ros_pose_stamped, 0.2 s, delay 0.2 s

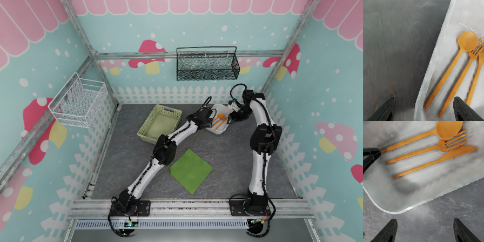R 483 -293 103, 10 31 -94, 43 -87 -24, 71. L 525 -124 45, 61 -32 -73, -23 -95 22, 71. Camera -123 44 884, 62 0 -79, 0 -100 0
right_pose: {position: {x: 0.4832, y: -0.2934, z: 0.1035}, orientation: {x: -0.963, y: -0.210, z: -0.084, w: 0.144}}
right_gripper: {position: 0.0709}
left_pose: {position: {x: 0.5254, y: -0.1241, z: 0.0448}, orientation: {x: 0.927, y: -0.069, z: 0.338, w: 0.146}}
left_gripper: {position: 0.0705}

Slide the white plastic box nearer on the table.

right_pose: {position: {x: 0.4833, y: -0.2936, z: 0.1034}, orientation: {x: -0.963, y: -0.210, z: -0.084, w: 0.144}}
right_gripper: {position: 0.0703}
left_pose: {position: {x: 0.5253, y: -0.1231, z: 0.0447}, orientation: {x: 0.928, y: -0.066, z: 0.338, w: 0.144}}
left_gripper: {position: 0.0303}
